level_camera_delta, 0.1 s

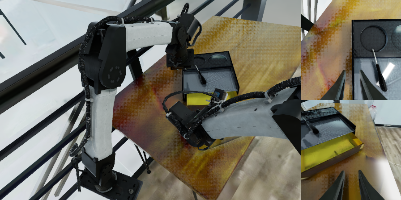R 132 525 388, 53 51 68, 79 -1 -61, 31. L 38 465 621, 6 87 48, 99 0 -14, 30. Camera 572, -14 71 69, 98 20 0

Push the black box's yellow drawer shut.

R500501502499500500499 L502502502500500500499
